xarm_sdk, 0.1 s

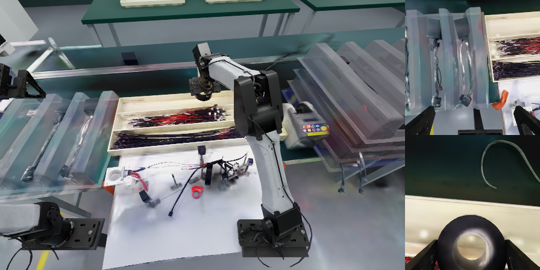R 553 -109 106, 51 10 -85, 18 -98 -1, 80. L 275 355 326, 46 -2 -89, 0 -100 3, 95. Camera -72 -104 626, 59 0 -81, 0 -100 0
right.set_servo_cartesian([553.1, -109.5, 105.8, -179.6, -31.3, 10.3])
right.set_gripper_position(715)
left.set_servo_cartesian([274.9, 354.8, 326.3, 178.2, -27.1, 1.1])
left.set_gripper_position(850)

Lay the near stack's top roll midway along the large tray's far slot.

right.set_servo_cartesian([559.5, -53.4, 100.3, -180.2, -34.3, 6.6])
right.set_gripper_position(614)
